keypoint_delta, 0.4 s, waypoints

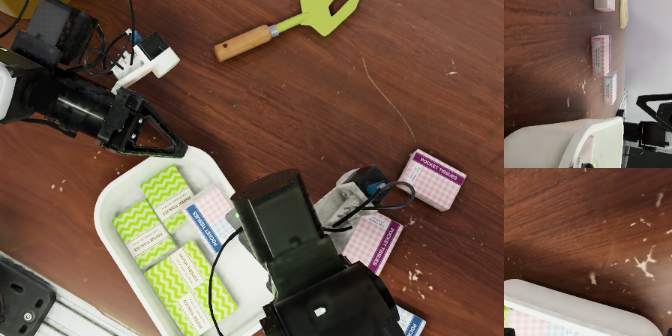R 43 648 68, -2 93 37, 66 29 -69, 82. L -89 685 170, 88 32 -35, 27 -94 -19, 4. Camera 760, 0 98 21, 100 0 0

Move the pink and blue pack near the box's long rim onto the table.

R447502476503473530477505513 L498504500500507504495515506
